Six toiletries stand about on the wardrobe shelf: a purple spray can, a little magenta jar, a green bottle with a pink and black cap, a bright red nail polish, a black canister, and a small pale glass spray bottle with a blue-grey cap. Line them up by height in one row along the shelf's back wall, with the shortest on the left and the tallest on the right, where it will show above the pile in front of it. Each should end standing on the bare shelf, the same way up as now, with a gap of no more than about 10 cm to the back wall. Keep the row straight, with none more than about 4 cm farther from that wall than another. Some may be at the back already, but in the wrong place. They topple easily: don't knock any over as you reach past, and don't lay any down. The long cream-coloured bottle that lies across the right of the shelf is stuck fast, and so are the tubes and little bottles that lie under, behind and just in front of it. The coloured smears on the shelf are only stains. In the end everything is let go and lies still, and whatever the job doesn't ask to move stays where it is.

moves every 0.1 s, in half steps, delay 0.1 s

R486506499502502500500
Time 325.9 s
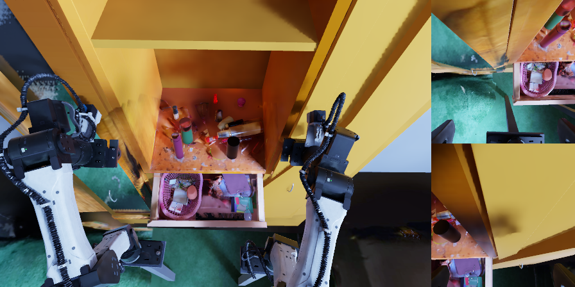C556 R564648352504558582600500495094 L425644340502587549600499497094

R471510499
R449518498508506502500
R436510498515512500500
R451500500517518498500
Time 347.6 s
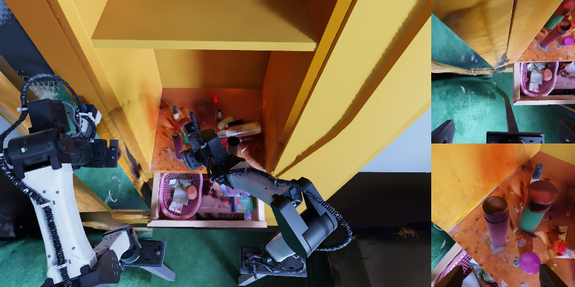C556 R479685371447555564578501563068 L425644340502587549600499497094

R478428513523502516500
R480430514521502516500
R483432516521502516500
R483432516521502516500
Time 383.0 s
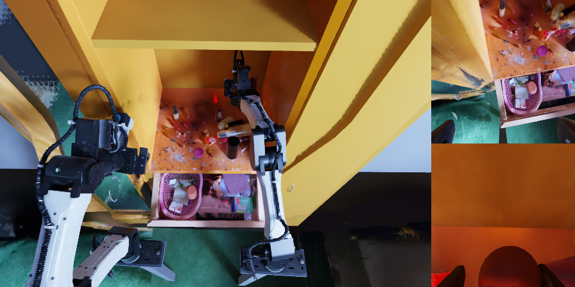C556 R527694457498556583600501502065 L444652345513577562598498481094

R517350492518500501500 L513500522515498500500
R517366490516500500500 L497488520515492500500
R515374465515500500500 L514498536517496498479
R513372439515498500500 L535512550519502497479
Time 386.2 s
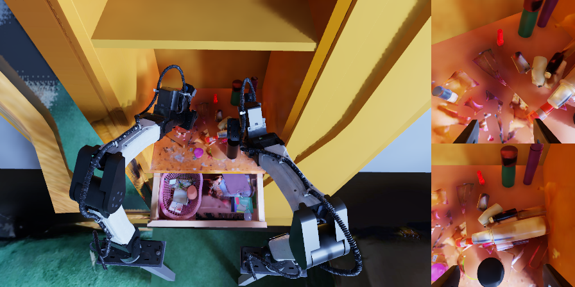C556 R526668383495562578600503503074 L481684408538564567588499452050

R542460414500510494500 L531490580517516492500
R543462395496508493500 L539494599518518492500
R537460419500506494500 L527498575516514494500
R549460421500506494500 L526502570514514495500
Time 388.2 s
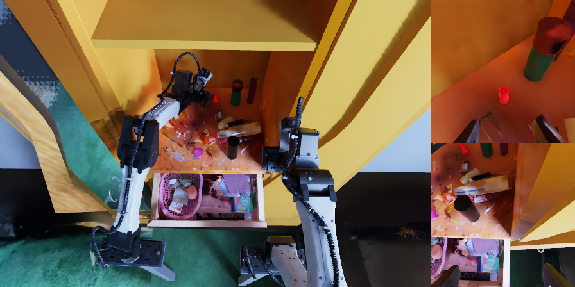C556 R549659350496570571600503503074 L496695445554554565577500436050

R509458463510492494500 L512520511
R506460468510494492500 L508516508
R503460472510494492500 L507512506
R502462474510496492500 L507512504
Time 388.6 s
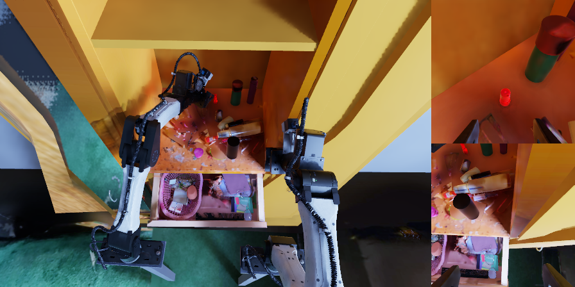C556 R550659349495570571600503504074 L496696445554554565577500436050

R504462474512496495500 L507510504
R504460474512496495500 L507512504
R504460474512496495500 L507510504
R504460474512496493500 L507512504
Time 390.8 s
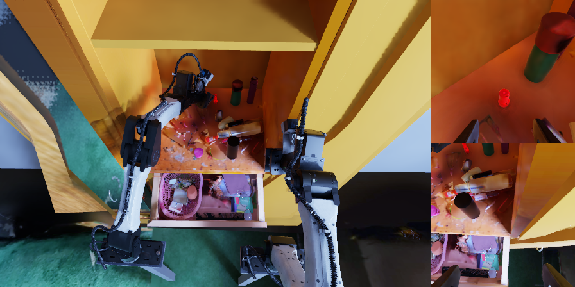C556 R550659349494570571600503505074 L497698446555554564576499435050

R506462477510498494500
R506462475510498492500 L510512509502502500500
R506462475512498493500 L518524519
R506464475510498492500 L523544533
R506464475510498492500 L524554535501498504500
R506464475510498492500 L523554531
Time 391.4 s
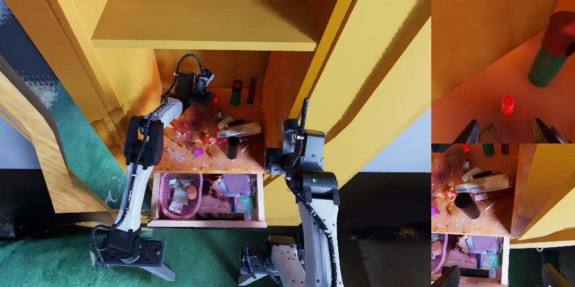C556 R550658349494570571600503505074 L499703451555553564576500435050

R508464475510498494500 L521546524500496506500
R508464475510498492500 L514530518500496506500
R505466479510498494500 L510524517500494506500
R504474483507498496500 L506520516500494506500
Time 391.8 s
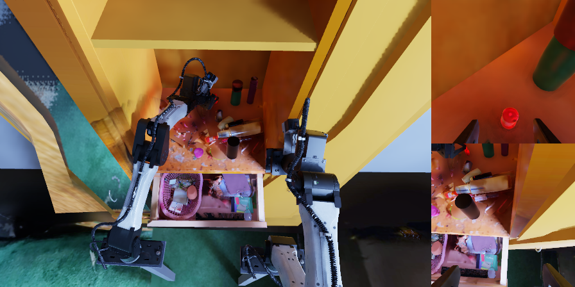C556 R550657348495569572600502505074 L502709454556553564575500434050

R504476483507498496500 L505522514500494506500
R504476484507498496500 L506526510499494506500
R504476484507498496500 L506526510499494506500
R504476484507498496500 L506522508499494506500
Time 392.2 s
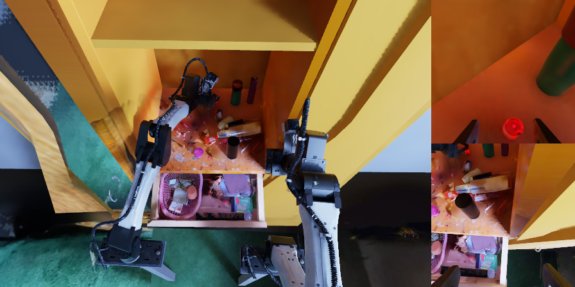C556 R550657348495569572600502505074 L503711456556553564575501434050

R504476484507500496500 L503516505499494506500
R504476484507500496500 L500512502499494506500
R503478486507500498500 L500506500500496502500
R503482488 L504502499499496498500
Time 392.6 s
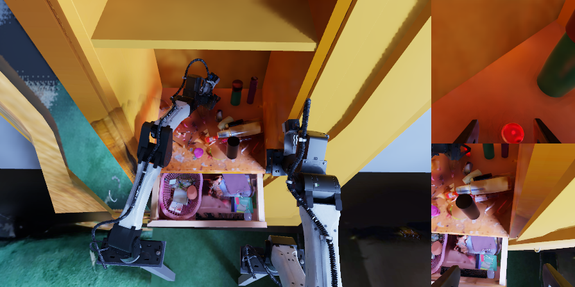C556 R550656347495568573600501506074 L504712456556553564575501434050

R505484489 L504502499
R505484489 L502502499
R505484489 L504502499
R502484490 L504502499
R500484490 L504502499
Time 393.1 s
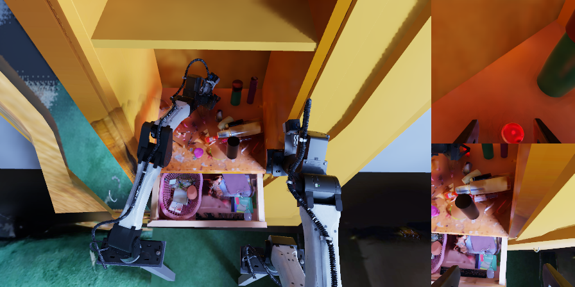C556 R550656347495568573600501505074 L504712456556553564575501434050

R500484490505498497500 L502502500
R500484490 L504502499
R500484490
R500484490
R500484490 L502504499
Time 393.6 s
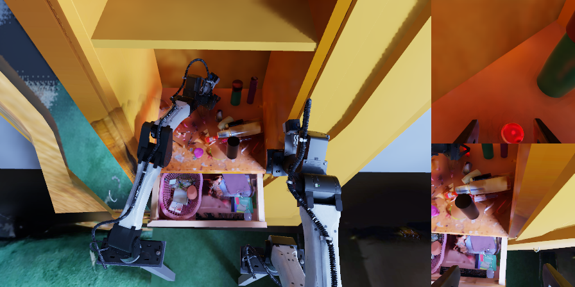C556 R550656347495568573600501505074 L504712456556553564575500434050

R502486492 L502502500
R501492494
hold
hold
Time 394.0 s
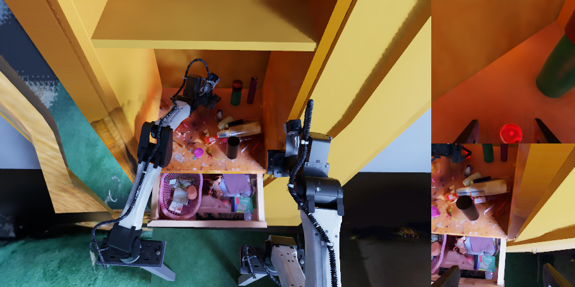C556 R550654346496567574600500506074 L504712456556553564575500434050

hold
L500504500500498500460
L500502500500498500460
L500502500500498502469
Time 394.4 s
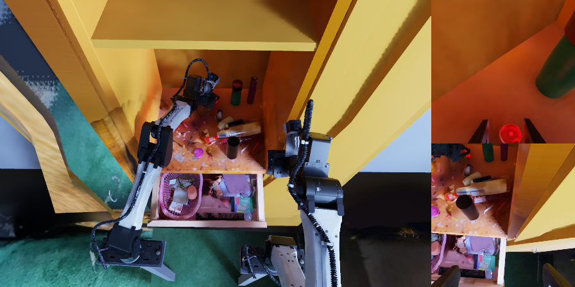C556 R550654346496567574600500506074 L505712456556553564575499434015

L498502501500498502486
L498502501500498502486
L498502501500498502486
L498502501
L498502501
L498502501
hold
L498454501504500499490
L498406501509500498490
L486398499506492500490
L472392495503484503490
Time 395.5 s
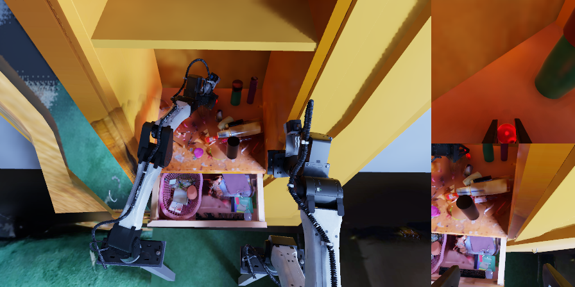C556 R550654346496567574600500506074 L505711456556554563576499435014

L474384496508472500490
L483386494513464497490
L476404498516456496490
L465414508518450492490
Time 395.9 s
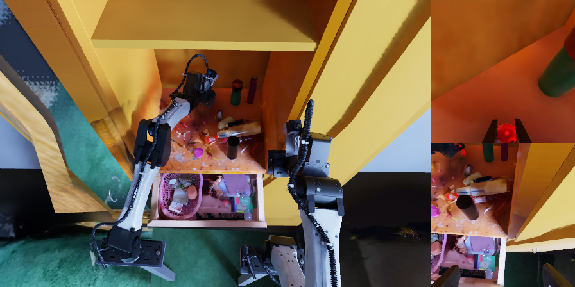C556 R550654346496567574600500506074 L502705453545557569584500446014

L449418516518446492490
L433412522518442492490
L426414523516440494490
L428418515514440495490
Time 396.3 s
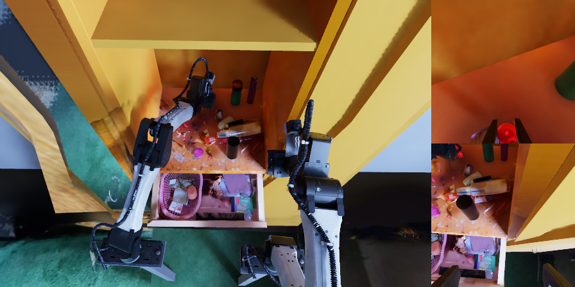C556 R550654346496567574600500506074 L495707453526558578595501468014

L432438516511442497490
L435462519509442498490
L419464517509442498490
L402464519509442498490
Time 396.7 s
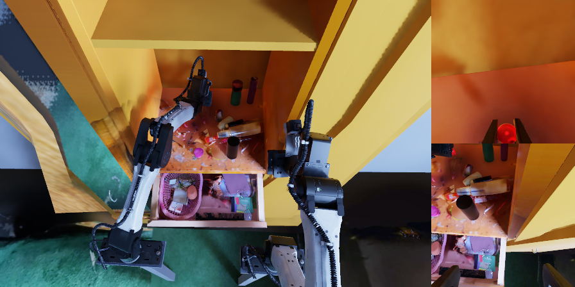C556 R550654346496567574600500506074 L487704455505556583600501493014

L410474514506452500490
L429496521508462500490
L439510530511468499490
L446524534511472499490
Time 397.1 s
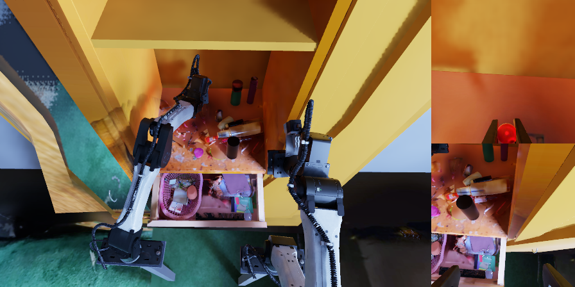C556 R550654346496567574600500506074 L480704457491554584600500510014

L456520528509478498490
L465508526509484498490
L470490528511488499490
L475488527511490499490
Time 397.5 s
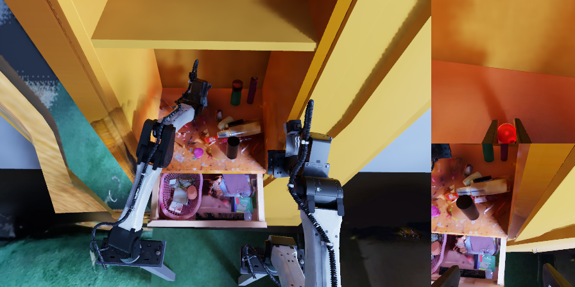C556 R550654346496567574600500506074 L478711458487554583599500515014

L473496524510490500490
L472498520508490500490
L473494518508490502490
L472496514506492501490
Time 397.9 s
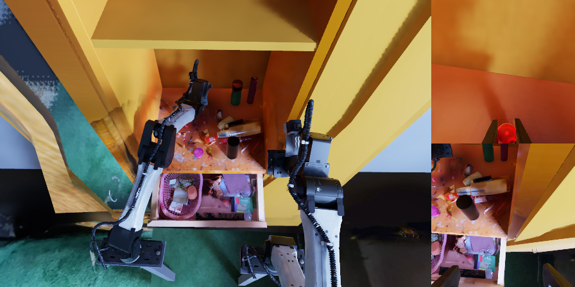C556 R550654346496567574600500506074 L479711460487552584599499516014

L477500511502494500490
L480504507498496500490
L484510504496500499490
L484510504
L484510504
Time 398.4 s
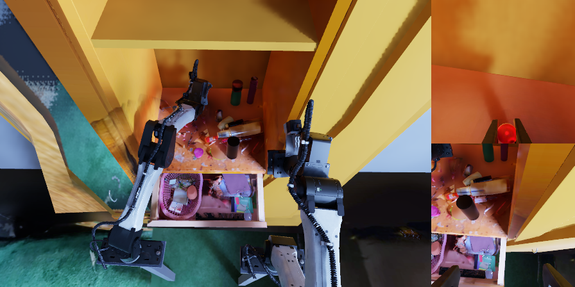C556 R550654346496567574600500506074 L478711460486552584599499516014

L484510504
L484510504
L483510504
L483510504
L484510504
L483510504
L483510504
L484510504
L483510504
L483510504
L483510504
L483510504
L483510504
L483508504
L485510502
L492510500
L499508498
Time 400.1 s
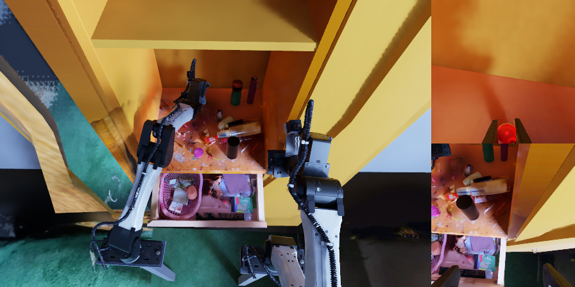C556 R550654346496567574600500506074 L476711461486552584599499517014

L503508497
L503508497
L503508497
L503508497
L503508497
L503508497
L503508497
L501508496498500501522
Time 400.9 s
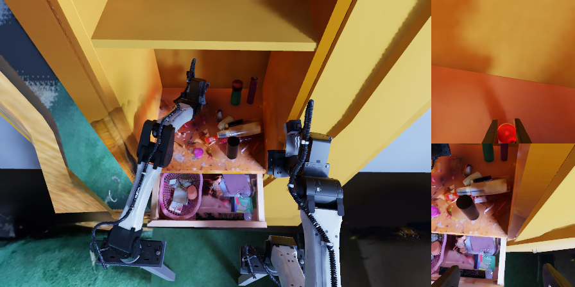C556 R550654346496567574600500506074 L476711461486552584599499517014

L501508496495500503522
L501508496498500501518
hold
L502452499
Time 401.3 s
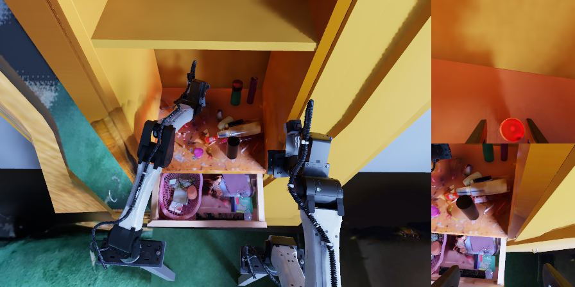C556 R550654346496567574600500506074 L476715460485555582599501517035

L501418494509500498500
L511386482508500500500
L521350472512500503500
L520350478514500501500
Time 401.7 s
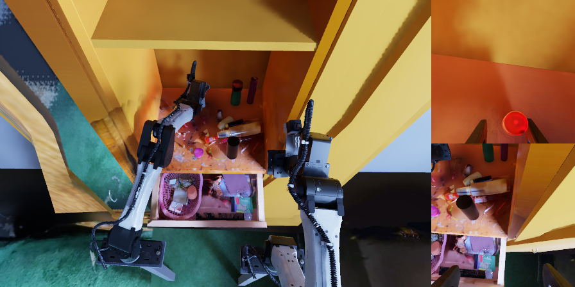C556 R550654346496567574600500506074 L475713458485558580599503517035

L521356458515496500500
L518384435510492500500
L513404417504490501500
L510404412509490498511
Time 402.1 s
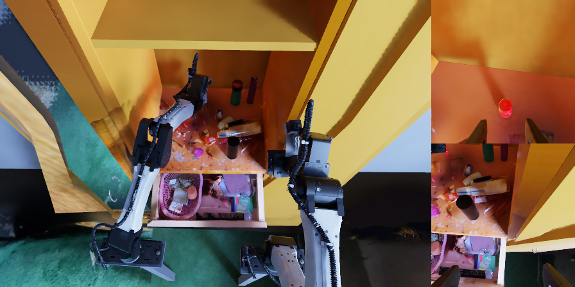C556 R550654346496567574600500506074 L479703450485558580599503516035

L506400411514492495511
L502400420518492494506
L495396429520498493510
L488398431521504491510
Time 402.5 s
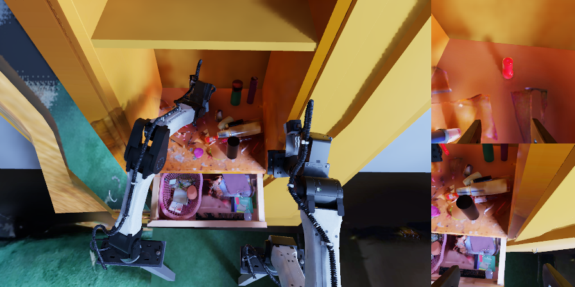C556 R550654346496567574600500506074 L479699436485562577599505516050

L485402430519508490505
L475410436521510491500
L465420444521512491500
L453434443518512492500
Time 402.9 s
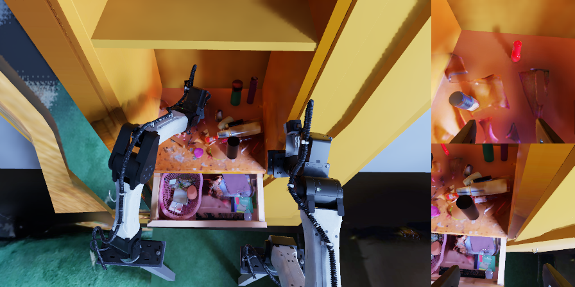C556 R550654346496567574600500506074 L475696423488563577599503512055

L461436466518508494500
L458438469518510494500
L463440468520512495500
L461448459518514494500
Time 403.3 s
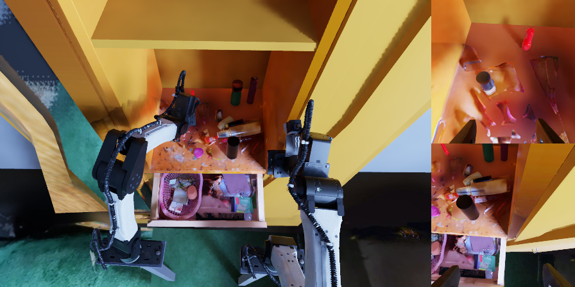C556 R550654346496567574600500506074 L468696416491563577599503510055

L465444466518512494500
L480440483520510495500
L492450500520508495500
L496462509520508495500
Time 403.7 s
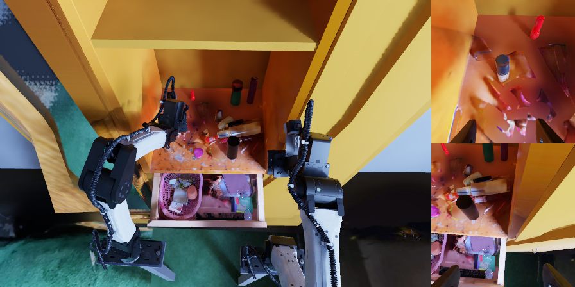C556 R550654346496567574600500506074 L462696411494564577600502506055

L495470513519506497500
L493476513517504498500
L495480513515504498500
L495486513513504497500
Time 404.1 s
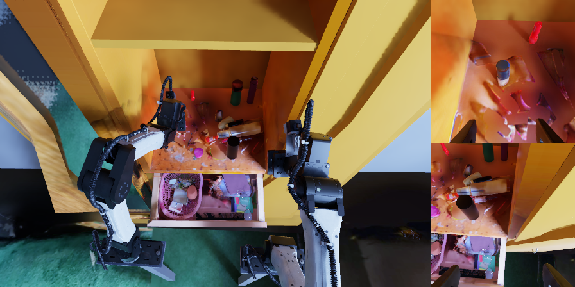C556 R550654346496567574600500506074 L461695412496561579600501504055

L493494513511504499500
L493498511510504500500
L498494508510504500500
L499488504511502499500
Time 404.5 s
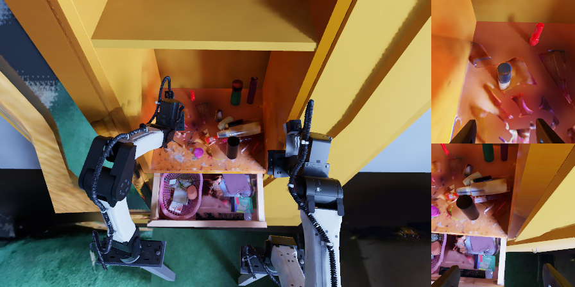C556 R550654346496567574600500506074 L461697414497561579600501504055

L500484502511502499500
L498484501511502499500
L498484501511502499500
L498484501511502499500
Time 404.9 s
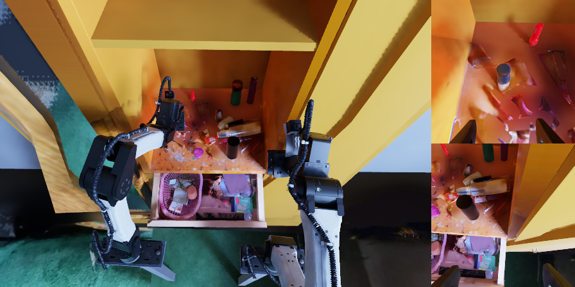C556 R550654346496567574600500506074 L461697414497561579600500503055

L498484501510502500500
L498484500510502500500
L496484501510502500500
L496484501510500500500
L496484501510500500500
L496484499510500500500
L498484501511500499500
L498484501509500498500
L498484500509500498500
L496484499508500500500
L496484499508500500500
L496484501508500500500
L496484501508500500500
L496484499508500500500
L496484499508500500500
L496484499508500500500
L496484499508500500500
L496484499508500500500
L498484501509500498500
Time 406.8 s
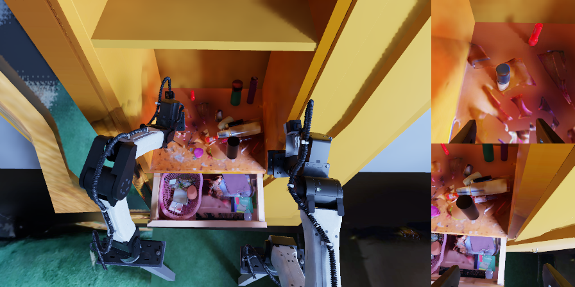C556 R550654346496567574600500506074 L461697414497561579600500503055

L497480503509502498500
L499478504509500498500
L499478504508500500500
L500480502506500500500
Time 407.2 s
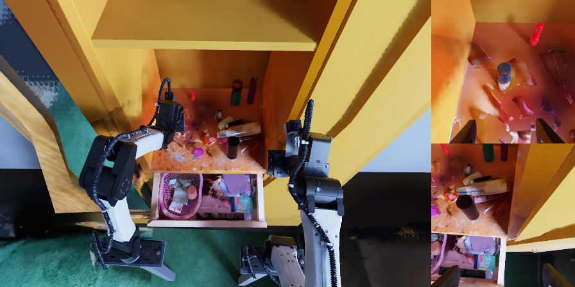C556 R550654346496567574600500506074 L460697414497560580600500503055

L501480502506502500500
L503498521507500498500
L504514542507500498500
L503534563507500498500
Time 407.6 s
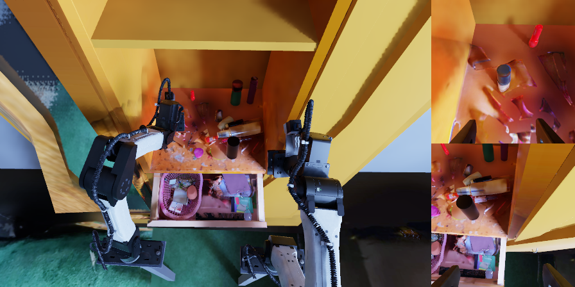C556 R550654346496567574600500506074 L461698415497559581600500503055

L501544577506500500500
L503526577511502499500
L506516576513502497500
L507510572515504498500
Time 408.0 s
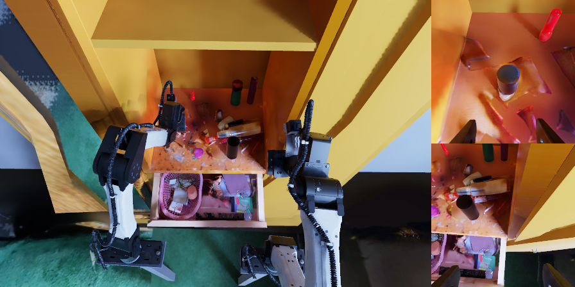C556 R550654346496567574600500506074 L459710423496561579600501504055

L506510565513504497500
L505510555511502497500
L506498543511502497500
L507492539511502497500
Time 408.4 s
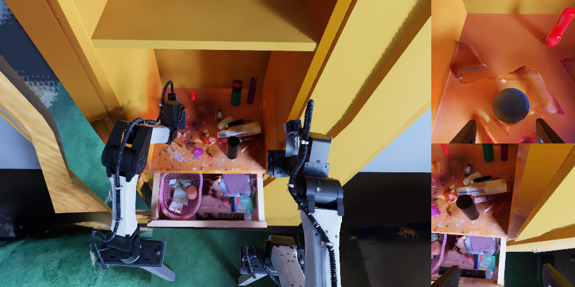C556 R550654346496567574600500506074 L459715430496559580600501504055

L507492537509502498500
L507494539509502498500
L506498534507502498500
L503496528507502498500
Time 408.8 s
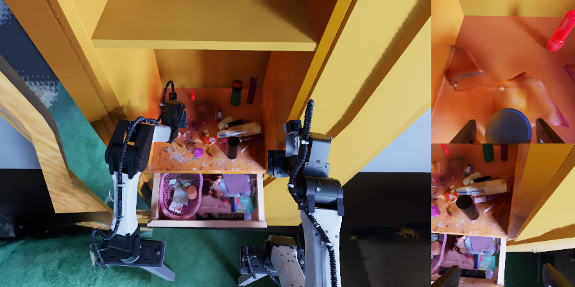C556 R550654346496567574600500506074 L460717433496558581600501504055

L504490524507502498500
L505486522507502498500
L506484516507502498500
L506486508
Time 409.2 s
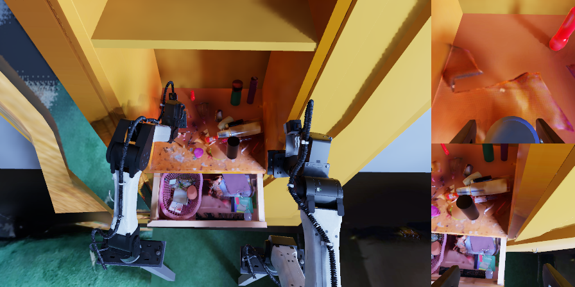C556 R550654346496567574600500506074 L459718433497558581600501504055

L506488501502502499500
L506490501
L506490501
L506490501
L506490501
L506490501
L506490501
L506490501
L506490501
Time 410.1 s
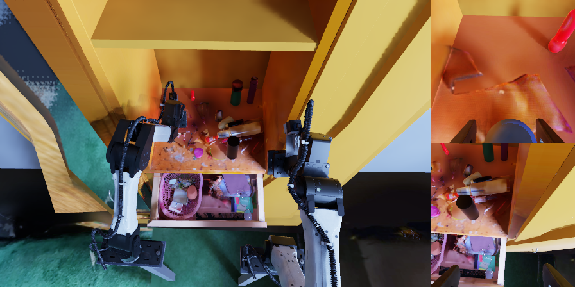C556 R550654346496567574600500506075 L460717433497558581600500504055

L504490501
L504490501
L504490501
L504490501
L502490500
L501492502
L501492502
L501492502
L500492502
L500490502
L501492502
L502492500
L502492500
L501492502
L500492502
L500492502
L500492502
L502492500502500500460
L502492500502500500460
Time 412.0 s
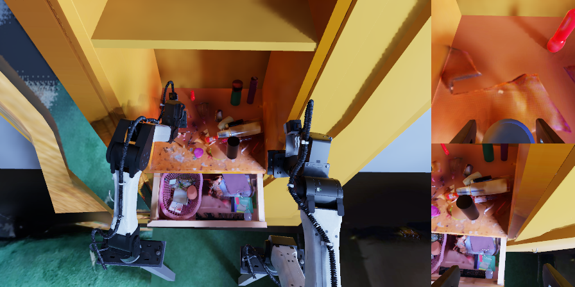C556 R550654346496567574600500506075 L460717433497558581600500503036

L502492500502500500472
L500492502502500500490
L500492502502500500490
L498492501502500500490
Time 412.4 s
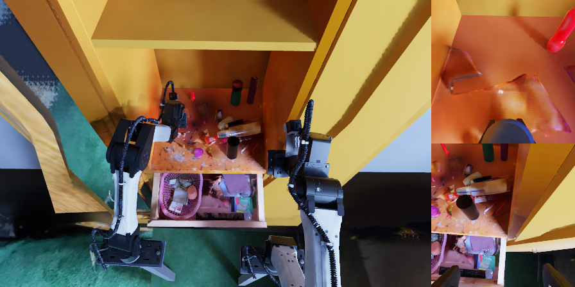C556 R550654346496567574600500506075 L460717433497558581600500503019

L500460506504500499490
L501428511509500498490
L509398513509500498490
L516374517509502498490
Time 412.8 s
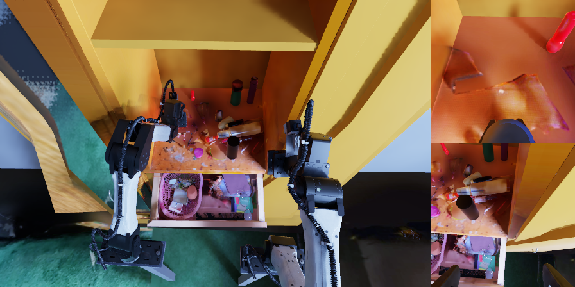C556 R550654346496567574600500506075 L460713433497558581600500503019

L538414530504502499490
L557466537500502502490
L570520534491502504490
L576554534486502505490
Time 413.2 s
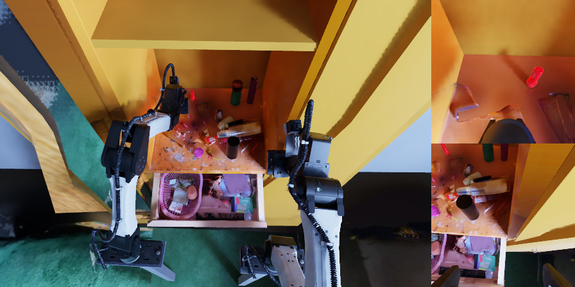C556 R550654346496567574600500506075 L468696440502552586600498499019

L568572534484502506490
L563564536486500507490
L561546546490502506490
L563536551493506504490
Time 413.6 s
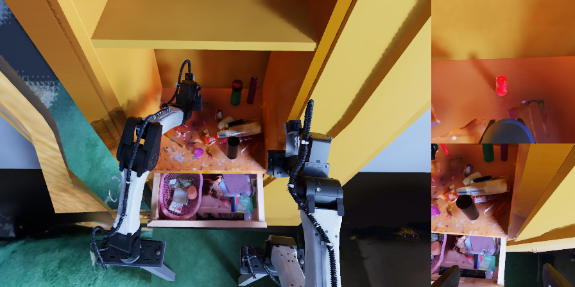C556 R550654346496567574600500506075 L480701447506555583600499494019

L563538553491510502490
L545548534489508503490
L531578524486506505490
L523598516486506507490
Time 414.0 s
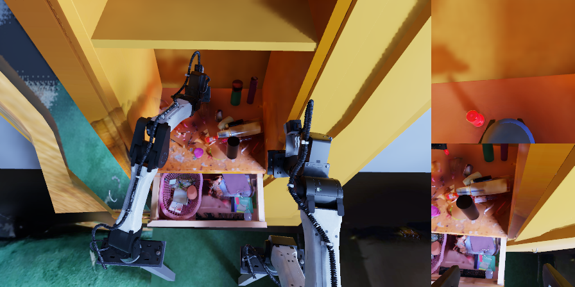C556 R550654346496567574600500506075 L488699455509554584600498491019

L522604518488506505490
L519600513488504505490
L518578511491504504490
L517558513498504501490
